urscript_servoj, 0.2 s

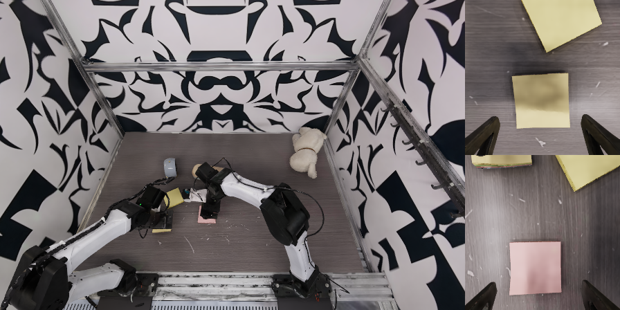R joints 46 116 87 -46 -14 -39, 273 47 68, 1 36 -93, 100 -3 0, 89. L joints -25 68 36 -43 -8 -25, 215 235 55, 29 2 -96, 4 -100 -1, 89. Camera -118 -66 901, 62 1 -78, 1 -100 0
servoj([0.7963, 2.0195, 1.5254, -0.8012, -0.2385, -0.6866]) # right
rq_move(3) # right
servoj([-0.4319, 1.1899, 0.6312, -0.7444, -0.1363, -0.4298]) # left
rq_move(3) # left

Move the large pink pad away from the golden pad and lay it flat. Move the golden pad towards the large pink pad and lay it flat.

servoj([0.8023, 2.0364, 1.5344, -0.8279, -0.2257, -0.6836]) # right
rq_move(0) # right
servoj([-0.4283, 1.1826, 0.6300, -0.7119, -0.1560, -0.4389]) # left
rq_move(0) # left
